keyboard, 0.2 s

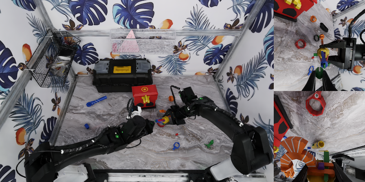R 157 749 397, -62 78 6, 25 26 -93, 41. L 71 698 349, 63 51 58, 66 -75 -4, 14. Camera 900, 0 78 63, 100 0 0

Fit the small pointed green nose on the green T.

R> x41 L> f1 x14
